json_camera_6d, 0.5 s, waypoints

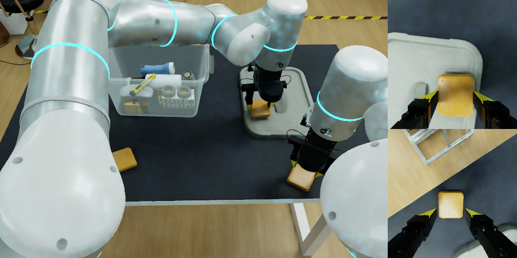R 310 111 891, -1 65 76, -85 -41 34, 54. L 215 -75 1065, 0 65 76, -99 9 -8, 62. Camera 795, 1 -65 -76
{"right": {"position": [0.310, 0.111, 0.891], "rotation": [-0.530, 0.643, -0.553, -0.848, -0.409, 0.337], "gripper": 0.054}, "left": {"position": [0.215, -0.075, 1.065], "rotation": [0.126, 0.756, -0.642, -0.992, 0.093, -0.085], "gripper": 0.062}}

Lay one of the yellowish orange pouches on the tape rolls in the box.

{"right": {"position": [0.310, 0.111, 0.891], "rotation": [-0.530, 0.643, -0.553, -0.848, -0.409, 0.337], "gripper": 0.054}, "left": {"position": [0.214, -0.087, 1.050], "rotation": [0.126, 0.755, -0.643, -0.992, 0.091, -0.088], "gripper": 0.021}}
